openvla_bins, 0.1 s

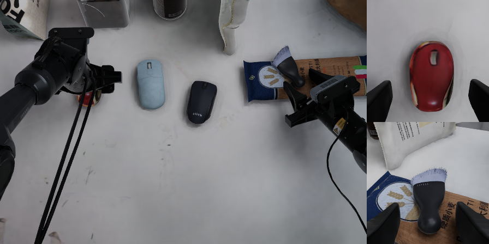R 241 -83 1008, -45 -63 63, 87 -45 18, 54. L -201 -78 1011, -2 9 100, 100 -2 2, 78. Camera 987, 0 -31 -95

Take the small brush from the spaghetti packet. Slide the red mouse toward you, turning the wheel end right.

128 128 130 128 128 129 138 128 129 131 127 129 129 199
